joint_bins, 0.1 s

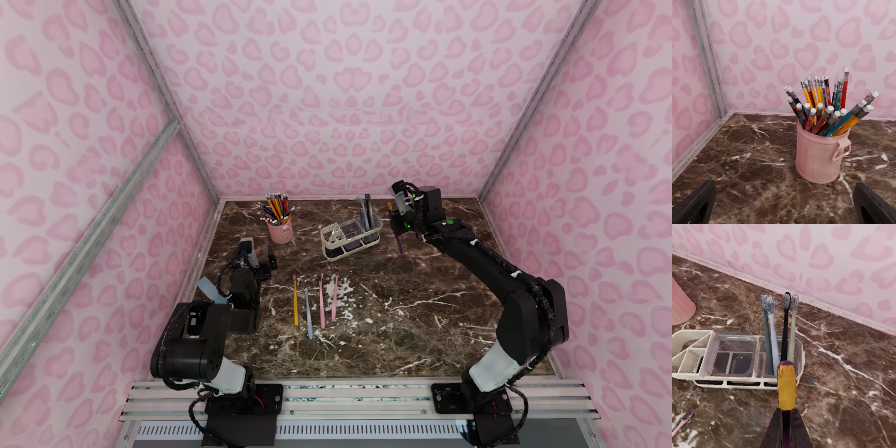R joints 19 96 80 -19 -5 -6, 464 -122 228, 73 36 -58, 46 -89 2, 6. L joints -2 88 17 67 -9 1, 390 314 158, 99 12 -6, 12 -99 -2, 92. Camera -112 51 889, 63 0 -77, 0 -100 -1

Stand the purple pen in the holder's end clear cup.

128 129 130 130 129 129 0 128 128 128 128 128 128 255
